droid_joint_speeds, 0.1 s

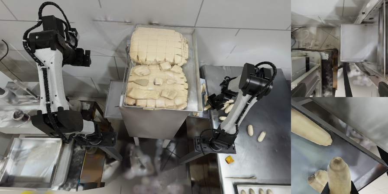R joints -18 126 50 -20 -15 36, 274 -355 65, 0 27 -96, -82 -55 -15, 21. L joints 14 77 97 -84 5 12, 273 363 487, 45 2 -89, 1 -100 -2, 94. Camera -183 43 1047, 46 2 -89, 5 -100 0

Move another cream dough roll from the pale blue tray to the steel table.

[0.00, 0.00, 0.01, 0.00, 0.00, 0.00, 0.79, 0.00, 0.00, 0.00, 0.00, 0.00, 0.00, 0.00]
